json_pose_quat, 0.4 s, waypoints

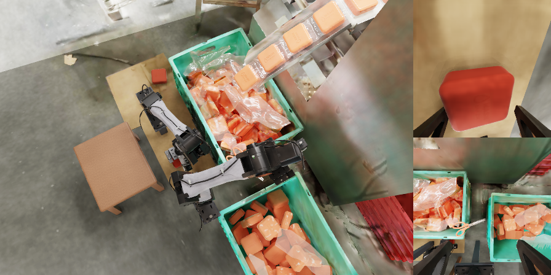R 277 -275 653, 48 -1 -88, -1 -100 1, 92. L 6 51 48, -23 0 -97, -97 0 23, 92. Camera -36 -352 1662, 13 25 -96, 88 -48 0
{"right": {"position": [0.277, -0.275, 0.653], "rotation": [0.007, 0.968, -0.001, 0.249], "gripper": 0.092}, "left": {"position": [0.006, 0.051, 0.048], "rotation": [0.081, 0.704, -0.701, -0.082], "gripper": 0.092}}

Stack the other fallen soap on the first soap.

{"left": {"position": [0.001, 0.048, 0.026], "rotation": [-0.003, 0.715, -0.699, 0.000]}}
